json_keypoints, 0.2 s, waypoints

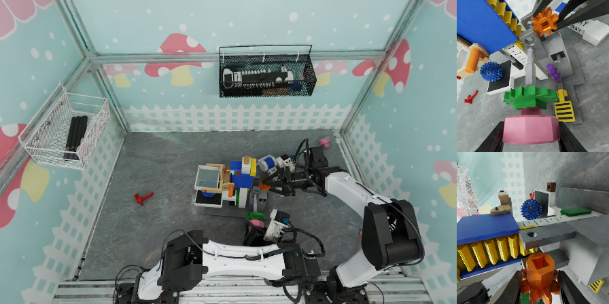R 312 -98 179, 7 93 -37, -4 -37 -93, 39. L 157 -44 173, 84 19 -50, -11 -85 -52, 57. Camera -121 48 892, 63 -1 -77, -1 -100 0
{"right": {"points": [303.7, -208.7, 224.1, 312.7, -86.7, 206.8, 310.6, -108.7, 151.8]}, "left": {"points": [55.7, -67.3, 233.6, 152.5, -76.8, 153.4, 161.3, -11.4, 193.5]}}

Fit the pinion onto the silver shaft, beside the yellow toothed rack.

{"right": {"points": [303.3, -200.4, 222.5, 312.1, -86.1, 185.7, 311.3, -93.7, 167.2]}, "left": {"points": [55.7, -67.1, 233.4, 154.7, -59.5, 163.6, 159.0, -28.2, 182.8]}}
